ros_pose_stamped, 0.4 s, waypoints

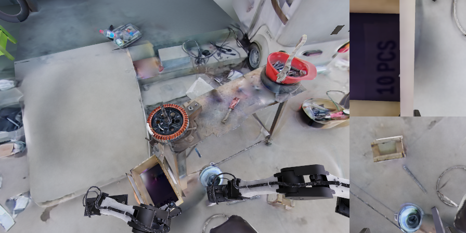R -102 -742 692, -6 -25 -97, -84 54 -9, 65. L -46 33 339, 18 -36 -92, -89 -46 0, 6. Camera -96 -50 1529, 52 -3 -86, -9 -100 -2
right_pose: {position: {x: -0.1020, y: -0.7423, z: 0.6924}, orientation: {x: 0.470, y: -0.873, z: 0.096, w: 0.087}}
right_gripper: {position: 0.0654}
left_pose: {position: {x: -0.0462, y: 0.0330, z: 0.3394}, orientation: {x: 0.837, y: -0.507, z: 0.175, w: 0.108}}
left_gripper: {position: 0.0057}

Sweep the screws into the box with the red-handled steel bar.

right_gripper: {position: 0.0662}
left_pose: {position: {x: -0.0197, y: 0.0634, z: 0.3212}, orientation: {x: 0.844, y: -0.504, z: 0.170, w: 0.061}}
left_gripper: {position: 0.0000}
